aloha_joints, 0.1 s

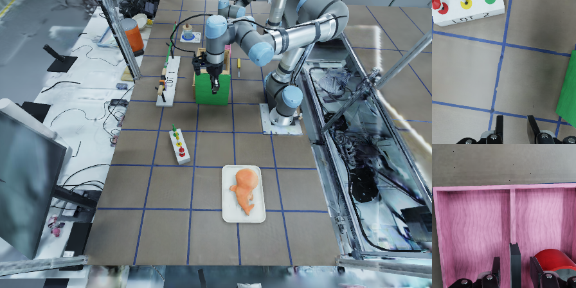R joints 74 -89 137 -139 -89 -195, 398 -344 50, 0 0 -100, 2 100 0, 32. L joints -63 -82 -98 -90 90 17, 449 449 337, 1 0 -100, 18 -98 0, 28. Camera 455 1131 1014, -2 -48 -87, -100 -1 3
[-1.108, -1.431, -1.708, -1.564, 1.565, 0.291, 0.33, 1.297, -1.562, 2.386, -2.433, -1.559, -3.395, 0.38]

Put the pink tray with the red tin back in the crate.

[-1.108, -1.431, -1.708, -1.564, 1.565, 0.291, 0.33, 1.296, -1.553, 2.391, -2.447, -1.559, -3.396, 0.38]
